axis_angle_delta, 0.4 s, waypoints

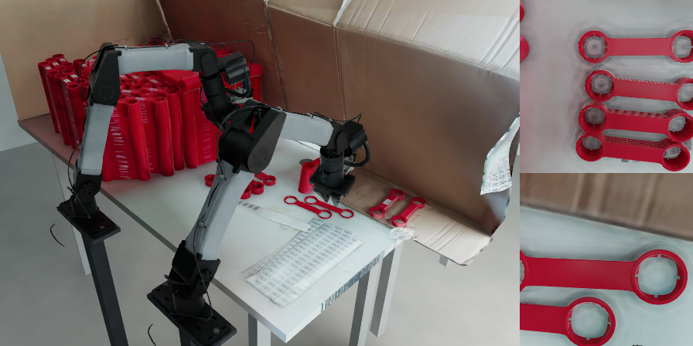R 474 -235 56, 27 11 -96, 22 -97 -5, 25. L 397 93 170, 28 0 -96, -1 -100 0, 21. Camera -376 -828 783, 59 61 -53, 71 -70 0

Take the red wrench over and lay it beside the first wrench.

right position: -2.6 0.1 6.4; rotation: 0.71 0.71 0.02 1.0; gripper: 2.6
left position: 0.0 0.0 0.0; rotation: -0.40 -0.92 0.03 0.1; gripper: 2.1
